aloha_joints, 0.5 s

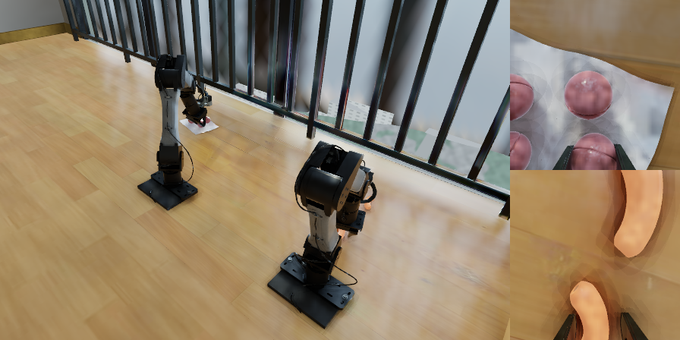R joints 8 71 28 -34 -3 -12, 207 -273 14, 22 7 -97, 34 -94 0, 38. L joints 41 119 79 -32 13 31, 364 579 23, 39 4 -92, 14 -99 1, 32. Camera -545 -564 788, 61 54 -58, 67 -75 1
[0.720, 2.071, 1.386, -0.552, 0.231, 0.539, 0.35, 0.137, 1.238, 0.485, -0.586, -0.044, -0.206, 0.41]

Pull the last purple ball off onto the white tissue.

[0.723, 2.069, 1.383, -0.550, 0.221, 0.535, 0.50, 0.226, 1.223, 0.728, -0.878, -0.034, -0.231, 0.41]
